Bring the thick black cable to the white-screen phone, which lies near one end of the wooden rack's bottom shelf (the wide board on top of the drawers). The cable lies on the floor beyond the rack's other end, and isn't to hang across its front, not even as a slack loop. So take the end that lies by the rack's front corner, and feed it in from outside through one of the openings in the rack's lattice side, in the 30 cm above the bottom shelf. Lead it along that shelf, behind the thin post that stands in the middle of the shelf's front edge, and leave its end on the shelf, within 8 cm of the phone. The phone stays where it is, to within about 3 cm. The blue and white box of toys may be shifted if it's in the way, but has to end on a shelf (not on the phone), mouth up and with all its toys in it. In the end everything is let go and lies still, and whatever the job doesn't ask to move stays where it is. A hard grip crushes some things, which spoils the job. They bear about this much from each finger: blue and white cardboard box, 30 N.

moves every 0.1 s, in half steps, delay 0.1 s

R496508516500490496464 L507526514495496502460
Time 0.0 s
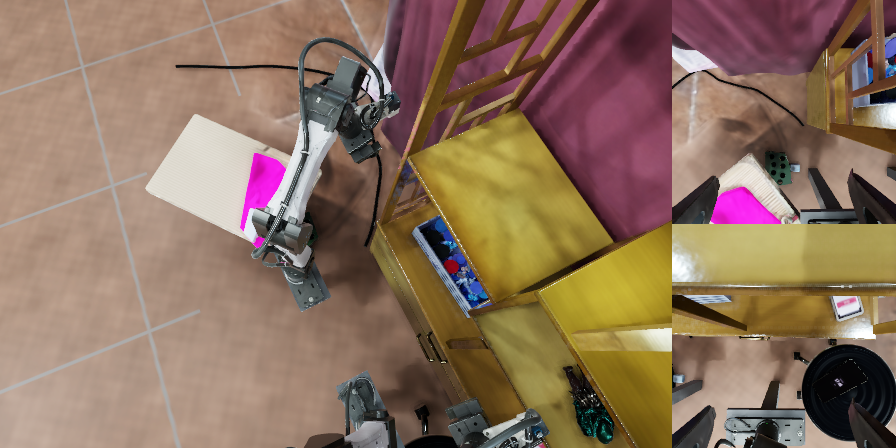C573 R569711216544587522545499411092 L516712370542588521542501409092

R491516529499480491464 L514552525491492507460
R486522542498474488483 L520574536486486509472
R486516531497480490500 L516560526488488508490
R484516528497480490500 L514558525488486508495
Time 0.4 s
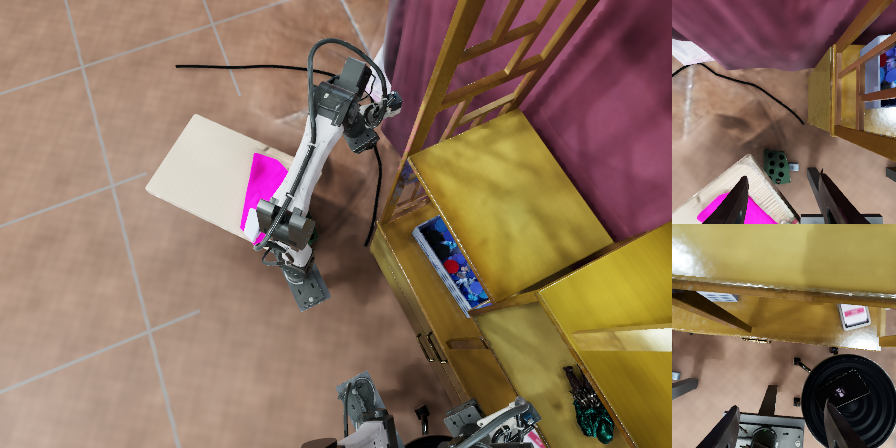C573 R568714221545585526553497415057 L518720374539591518545498411047

R487520532498478488500 L517558528491484507500
R484524539498472488500 L522572532490482509500
R486518529499480491500 L515560521490486509500
R486518529499480491500 L513560520490486509500
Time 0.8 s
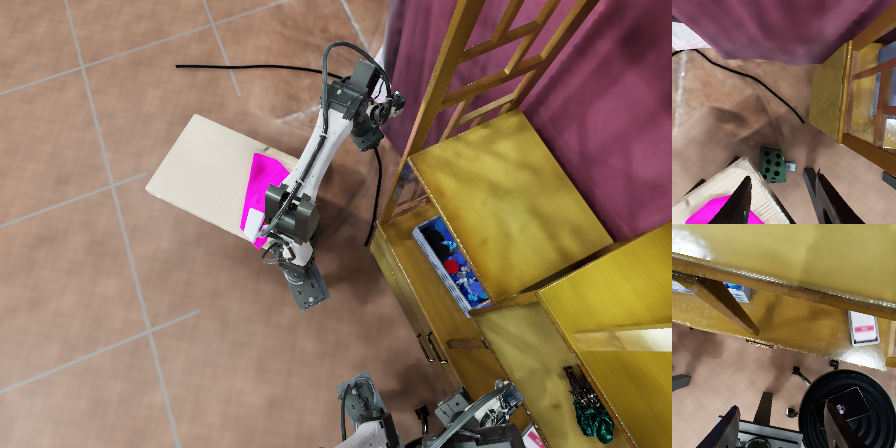C573 R566717226547583531563493423057 L521730379534593515551496414044

R487520533498476488500 L517560528493484508500
R483524538499472487500 L520576532490482509500
R485518526497480490500 L513562520491486507500
R485518526498480488500 L514562519491484507500
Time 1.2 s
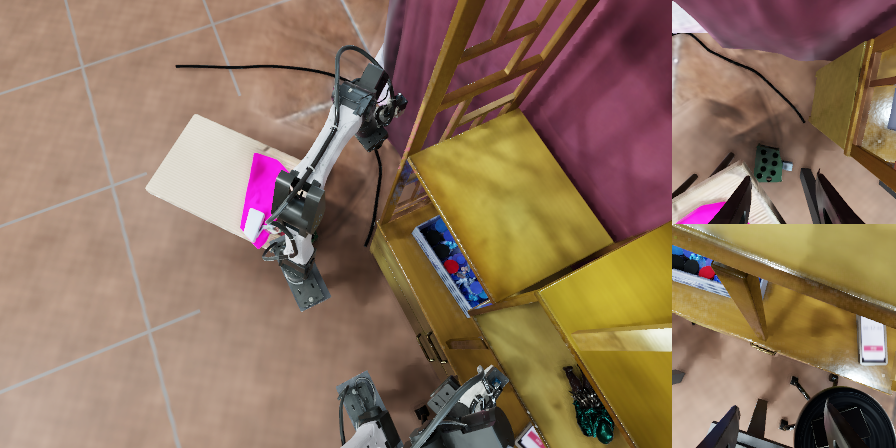C573 R565720232547580537572489431057 L523741383529595513556494418044

R487520533499478487500 L516562524495484507500
R483526538499472487500 L521576528493482508500
R488520525499480491500 L512564518493486508500
R487520527497480490500 L512564518493484508500
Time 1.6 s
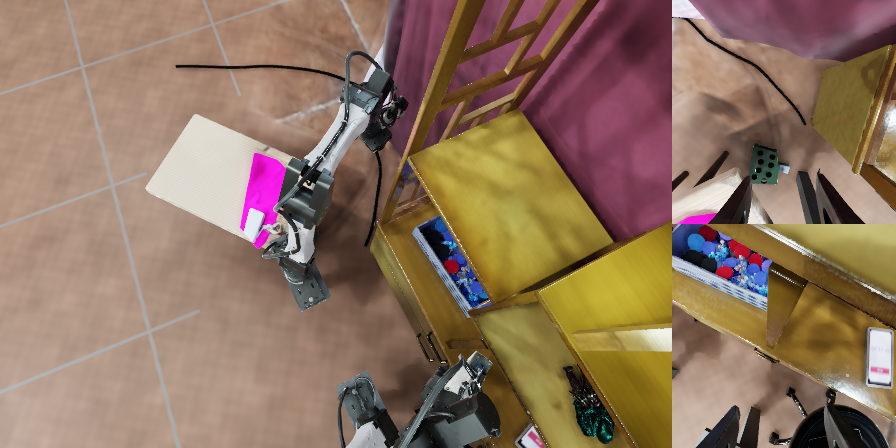C573 R563723238547577543579485441057 L526751388525596512562493422044

R485522533499476487500 L515564521495484507500
R480528539500472485500 L518580524495482507500
R486520525498480488500 L512566513493484506500
R487520527498482488500 L510566513495484507500
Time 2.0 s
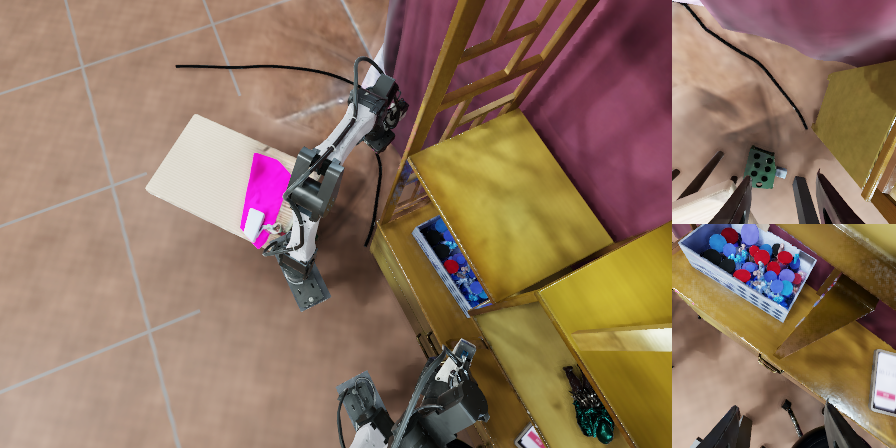C573 R560727244546574550585480452057 L528762391522597511567493426044

R487522533499478487500 L513566520498482506500
R483530538500474485500 L517582522495482507500
R488522525498482488500 L509568510493484508500
R487522527499480487500 L509570510495484507500
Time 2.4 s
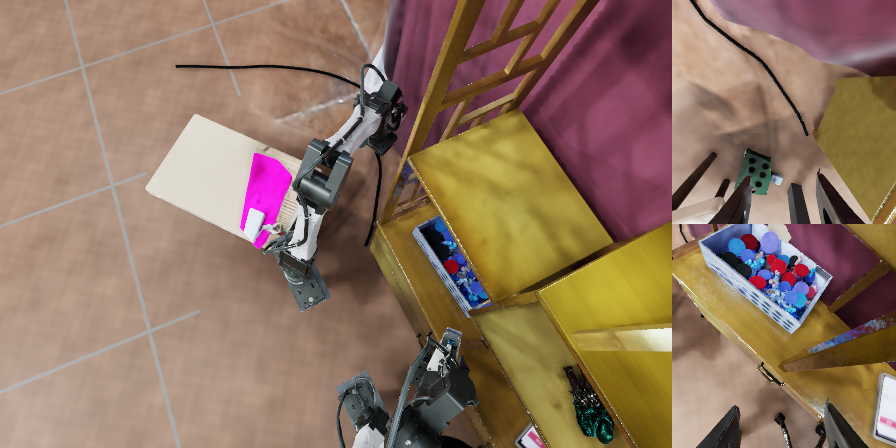C573 R558731250544571555589474463057 L530773395519598511573493432044

R486522535500478485500 L512568518500482506500
R481530542498474482500 L515582521500482506500
R486524529497482486500 L509570510495484507500
R489524528497482486500 L507568509497484507500
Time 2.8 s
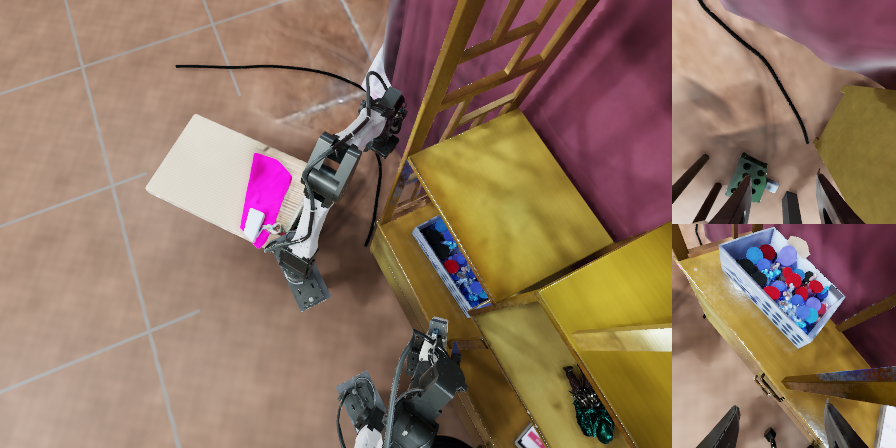C573 R556734256542567561591467474057 L533784398516598511577495437044

R490524537500480483500 L511570515500482504500
R485532543499476480500 L516582519502482505500
R486528529497482486500 L509566510498484506500
R488528530496484483500 L507566509500484506500
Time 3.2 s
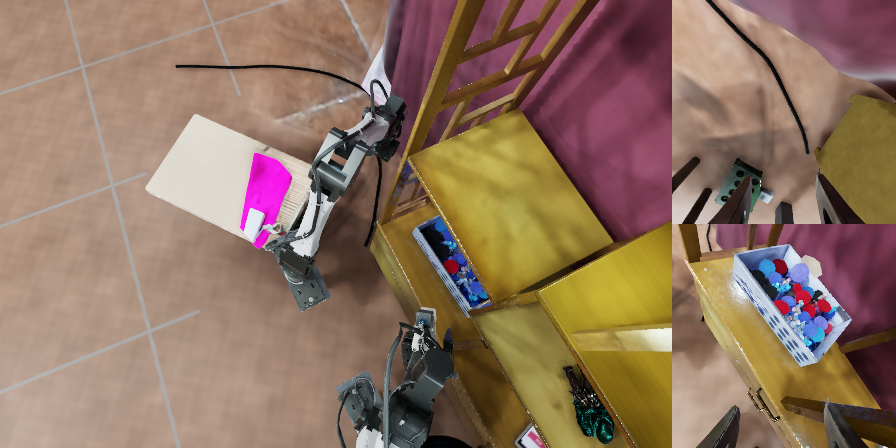C573 R554737263541562567590459483057 L534795400513598511582496443044

R491528539499482480500 L513566520503482503500
R488538547498478478500 L516578524506480502500
R490536530493484484500 L515560517503484503500
R488536530493484484500 L515556521506484502500
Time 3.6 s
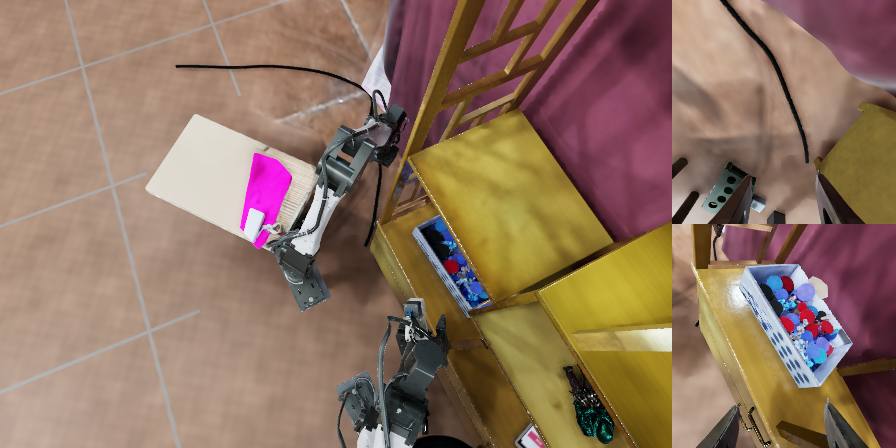C573 R553741270540557572587451491057 L535808401510599511586497449044

R487534538497482480500 L522556530509484499500
R484536545497480475500 L523570535511480500500
R486536529494484483500 L515556521506484502500
R487536527493486480500 L514558519506484502500
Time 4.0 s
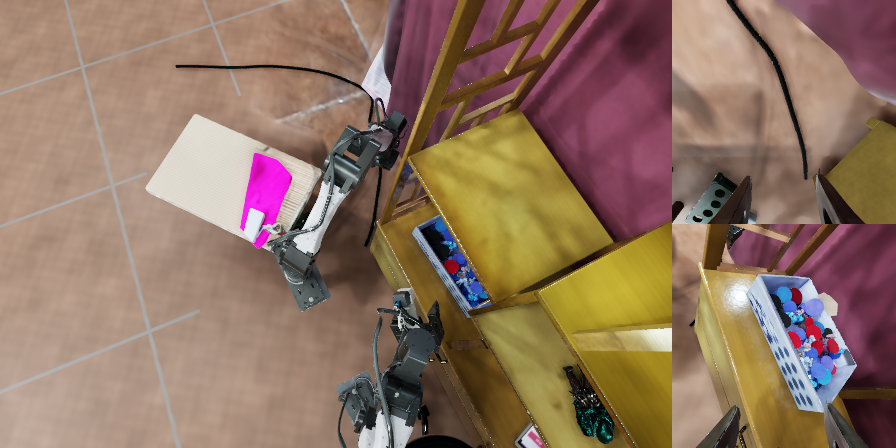C573 R551746277538553576582442499057 L536819404508599514590498455044

R484532535498484478500 L521560528511482500500
R479540541497480475500 L523572533513480499500
R486538525492486482500 L514558519508484501500
R482536523493486480500 L510560517508484501500
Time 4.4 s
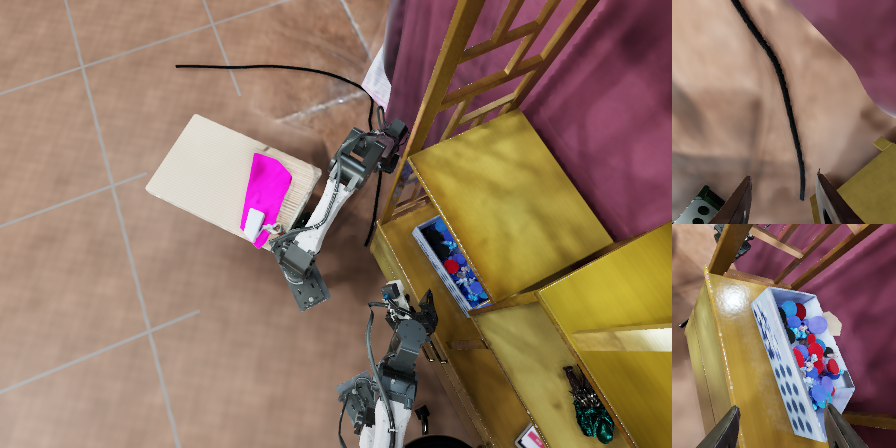C573 R549750284537548580575434506057 L538831406507598517593500462044

R479530530498484478500 L517560526512482498500
R474540537497480475500 L520572530514480497500
R480538522493486480500 L512558518509484499500
R479538520494486478500 L509560514509484499500
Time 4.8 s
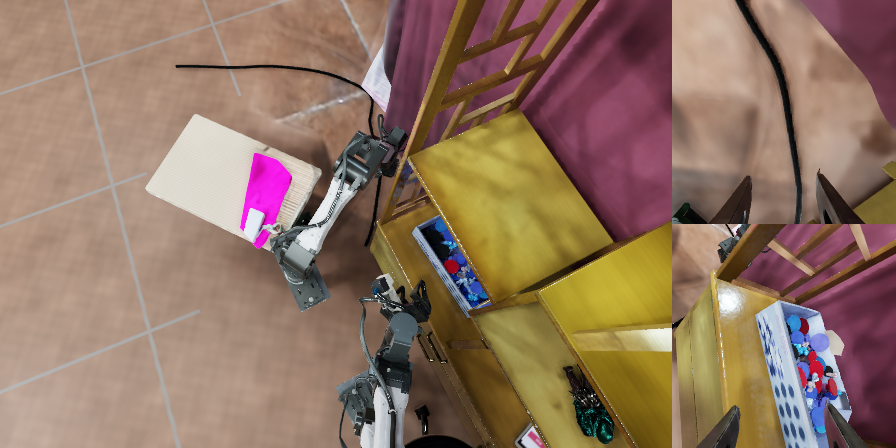C573 R546754290535543583566426511057 L539842407506598521595500469044

R477530525499484476500 L516562524514482497500
R473538530497484475500 L519570527517480496500
R478538517493486480500 L512560513511484500500
R480534513494488483500 L509552510509486499500
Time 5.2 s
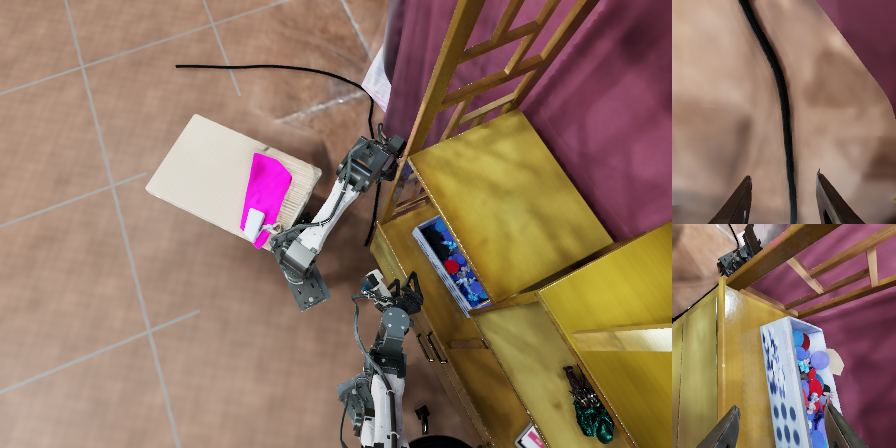C573 R543758296532538587556419515057 L540853409506597525597500476044

R482524512498490484500 L513540520512486498500
R481524514498490484500 L516534524512488496500
R484524509495492485500 L512530518512490496500
R487522506496494488500 L510528513510492497500
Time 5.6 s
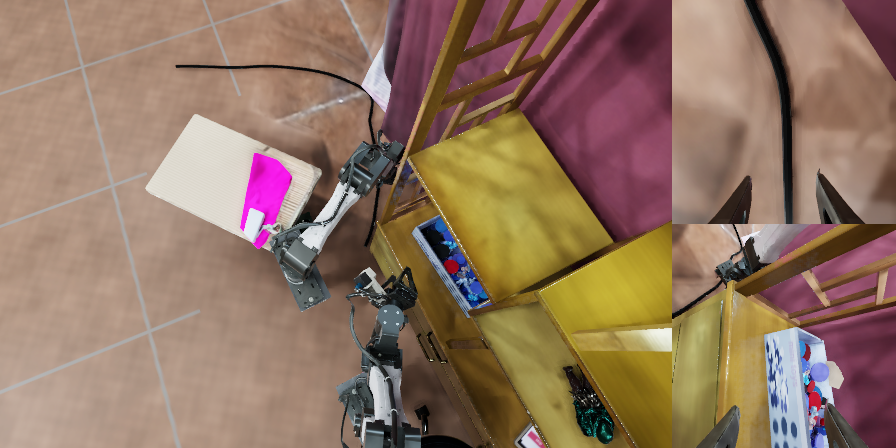C573 R540760299531535588549414517057 L541861410506596529598500481044

R488518504497494490500 L508522512509492499500
R488516502497496492500 L510518513509492499500
R488516502497496492500 L512516513509494499500
R488514504499496493500 L511516515509494499500
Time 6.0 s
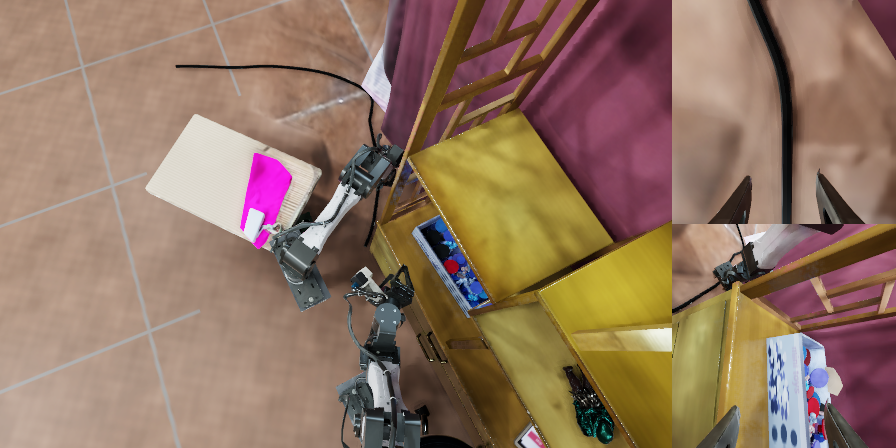C573 R539762300530534589544412519057 L541865410505595531599500484044

R490514504499496493500 L512518513509494499500
R491514501497496497500 L508512512507494499500
R493512497 L509506510507496499500
R493508497 L510500513507496499500
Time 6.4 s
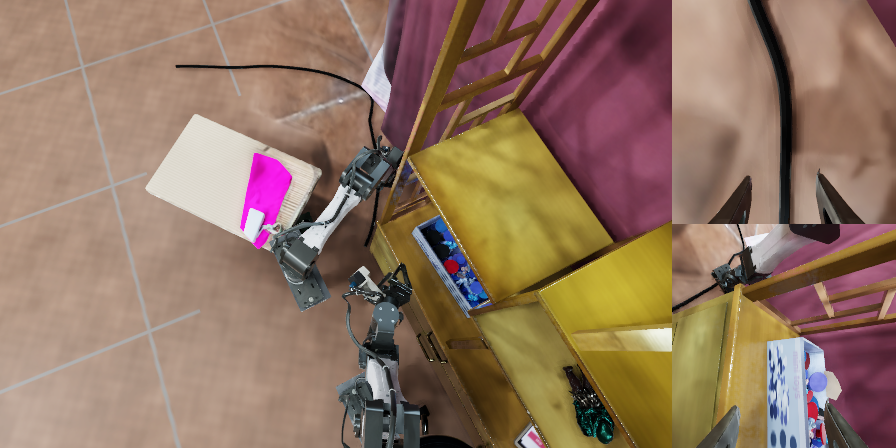C573 R538763301530533590541411519057 L542867410505595532599500485044

R493508497 L508500512506498500500
R493508497 L507500509
R493508497 L509500510
R494506498 L506500507
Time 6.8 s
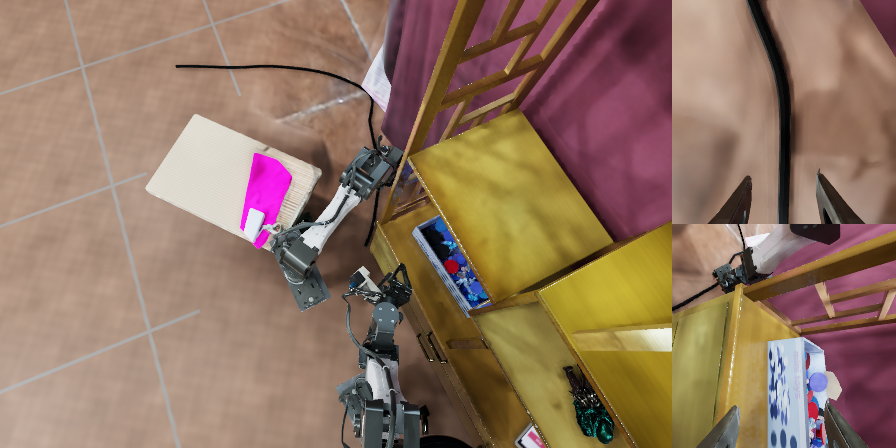C573 R538763301529534589541411520057 L542867411505594533599500486044

R496504499 L503502503
hold
hold
hold
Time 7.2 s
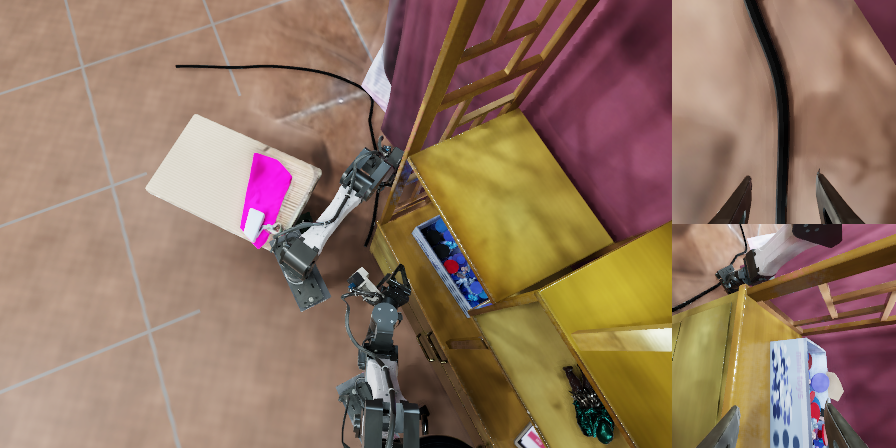C573 R538764301529534589541411521057 L542867411505594534599500486044

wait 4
L503518510498500499491
L504536517496500499491
L497534507496500500495
L493540501493500501500
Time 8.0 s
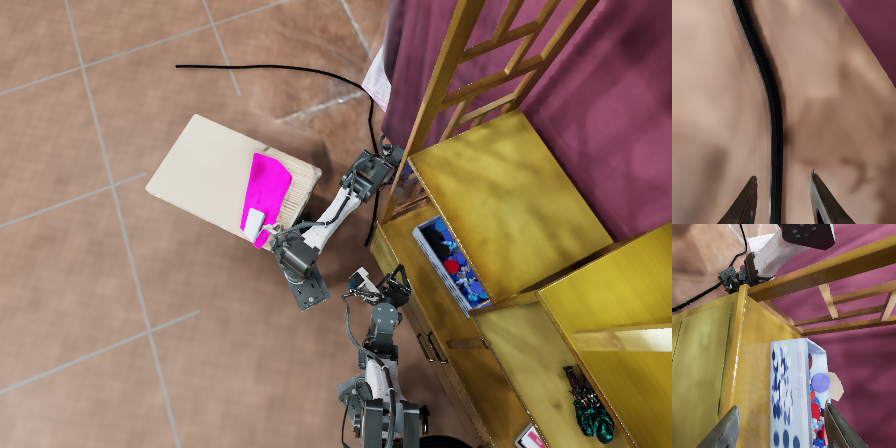C573 R538764301529534589541411521057 L545870414506593536599499486036

L495536502493500501500
L498534510
L493522506
L491520505
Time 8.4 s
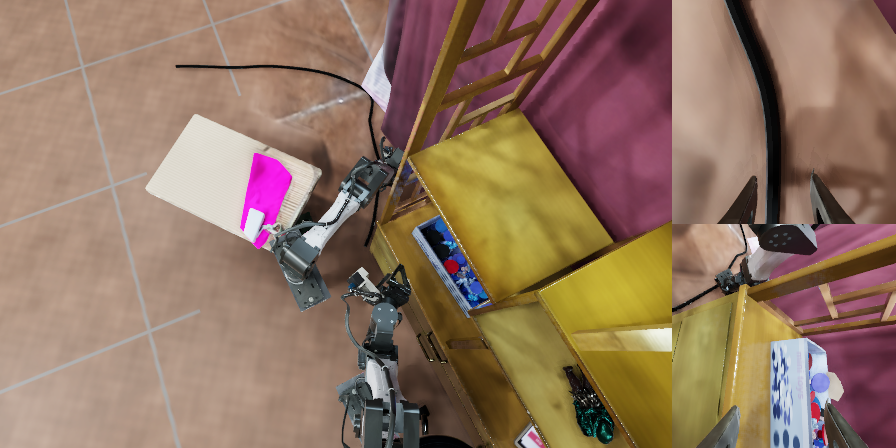C573 R538764301529534589541411521057 L545876415505594535599500486036

L491518505
L491518507
L488520504
L487520506
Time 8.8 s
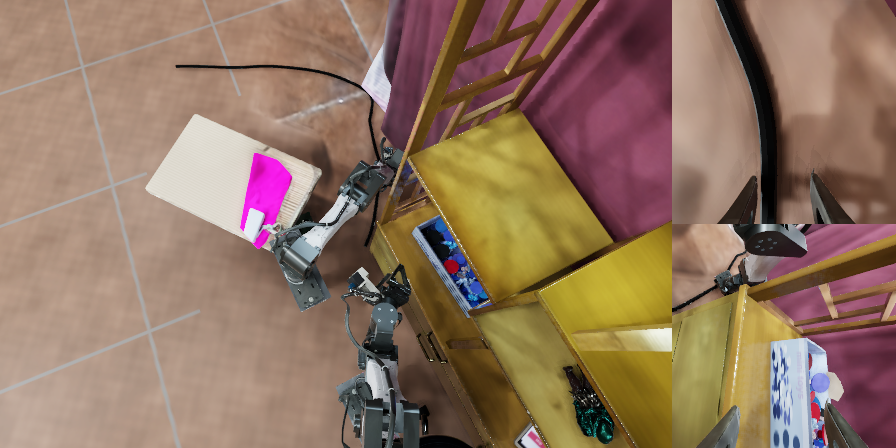C573 R538764301529534589541411521057 L546878416505594535599500486036

L487520506
L488518504
L486510503
L486506503
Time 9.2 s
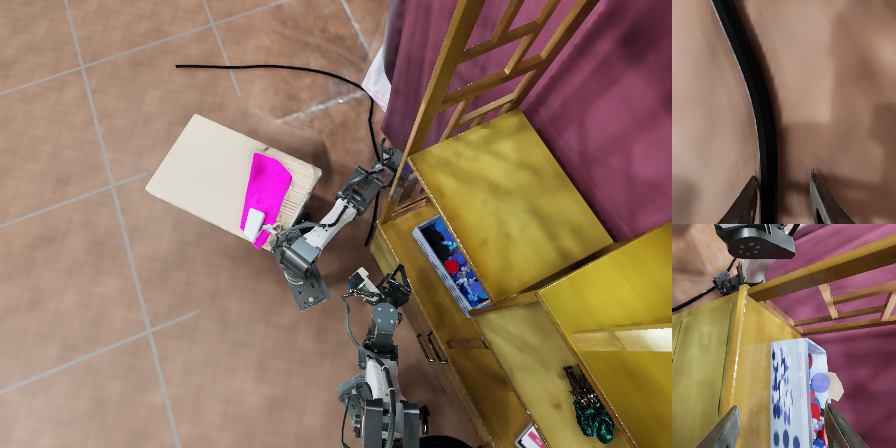C573 R538764301529534589541411521057 L546881417505594535599500487036

L485506500
L486506499
L486506499494500500464
L484506498494500500464
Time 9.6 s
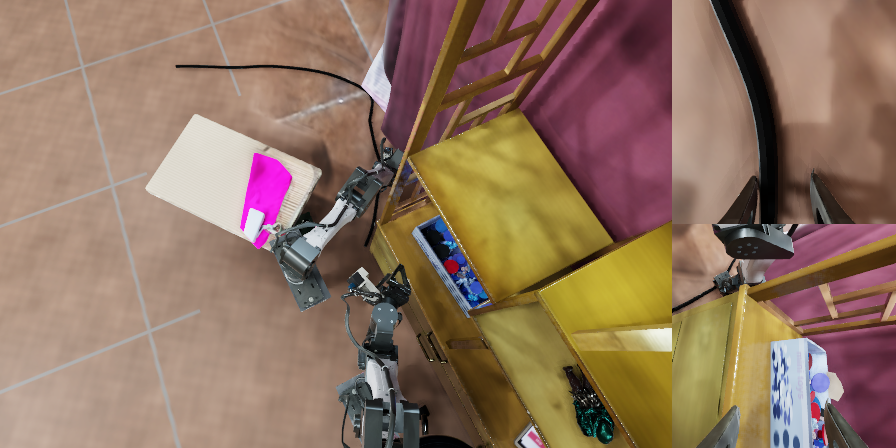C573 R538764301529534589541411521057 L546881417504593535599500487025

L490506498496502499486
L491506496496502500487
L491506496497502501487
L491504496
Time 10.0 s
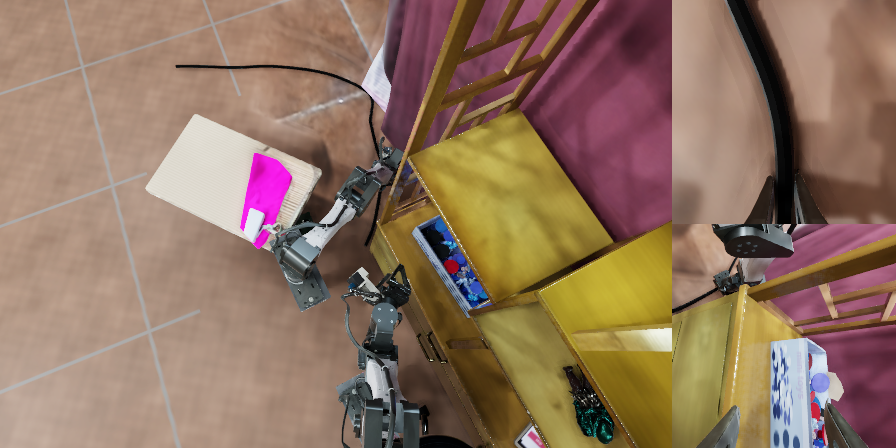C573 R538764301529534589541411521057 L545881417505594534599500487013

L491506496
L491506496
L491506496
L491506496
L491506496
L491506496
L491506496
L491506496
L491506496
L491506496
L491506496
L491506496
L488462502
L485418505496498499490
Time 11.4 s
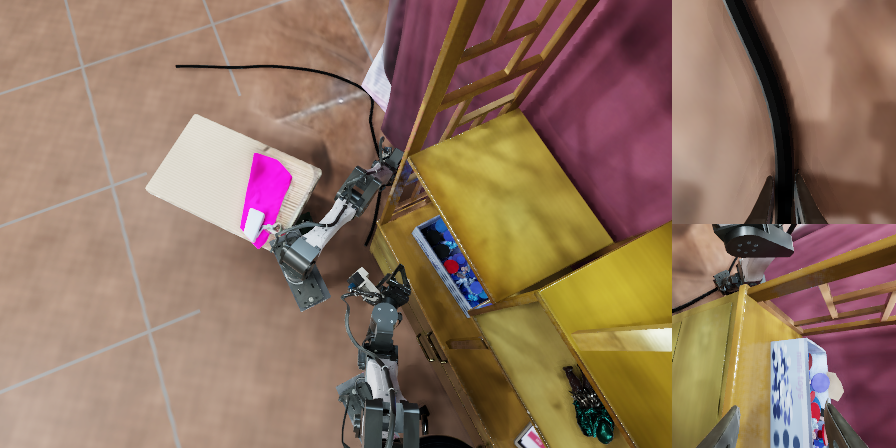C573 R538764301529534589541411521057 L545881417505594534599500486013

L477380519491492490490
L493348551497488475490
L518364568507490473490
L518356578507486466490
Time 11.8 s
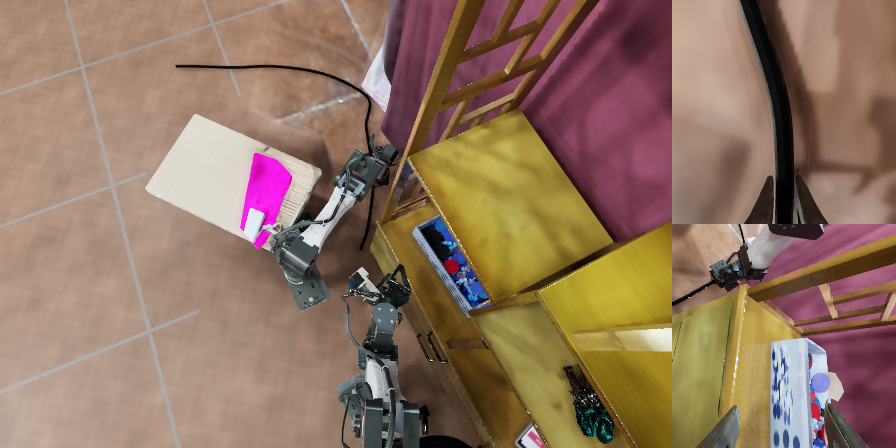C573 R538764301529534589541411521057 L537872414505597525599497490013

L507352574505482461490
L495342567501476455490
L505366564506480464490
L510360566508478462490
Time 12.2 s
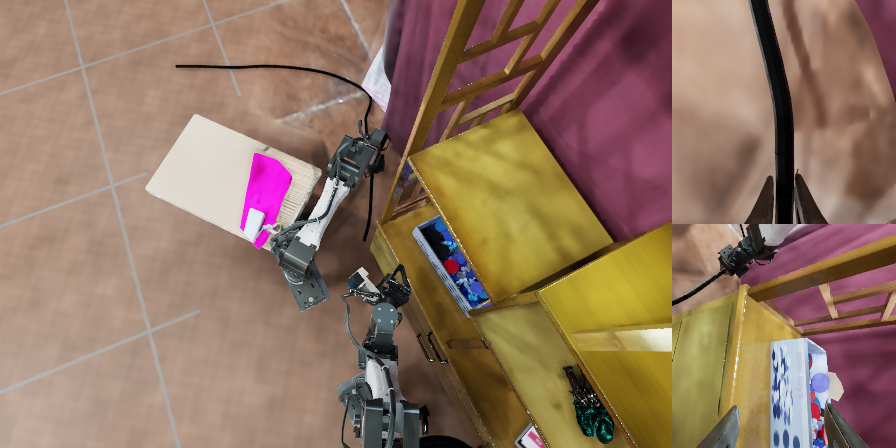C573 R538764301529534589541411521057 L533859419518596522598481498013

L509356558507476462490
L499344551503472456490
L505366552505476465490
L506360550506474464490
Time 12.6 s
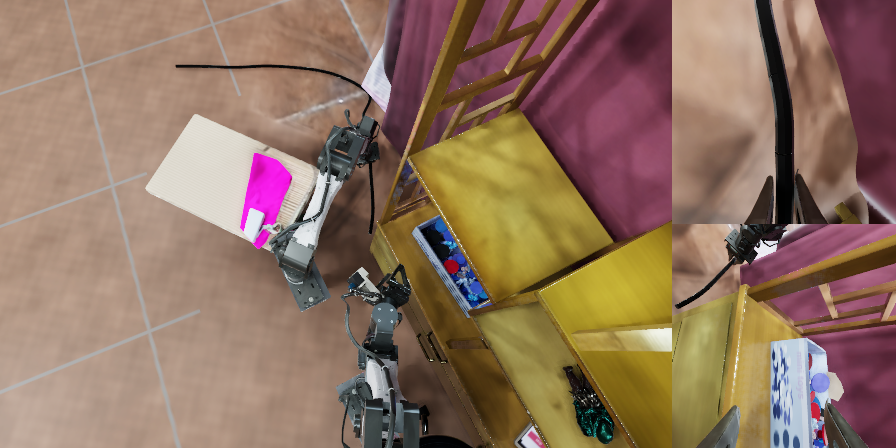C573 R538764301529534589541411521057 L530846423531592523594467509013

L505356543505472461490
L496342537501470455490
L501364541505476465490
L501358541506474464490
